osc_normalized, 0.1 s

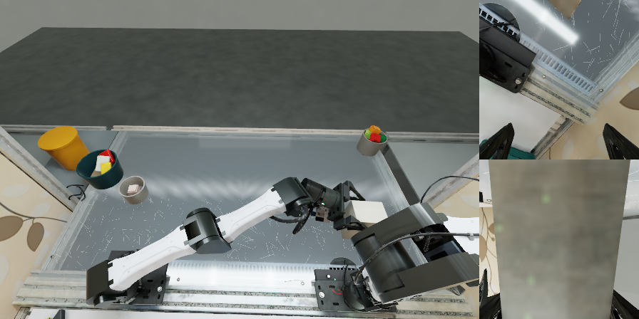R -198 351 118, 26 92 -29, -96 26 -3, 93. L -44 463 164, -8 0 -100, -58 82 5, 94. Camera 119 3 715, -65 -2 -76, -3 100 0

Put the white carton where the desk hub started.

[0.002, -0.001, 0.010, 0.006, 0.000, 0.001, -1.00, -0.048, -0.021, 0.008, -0.005, -0.001, 0.072, -1.00]
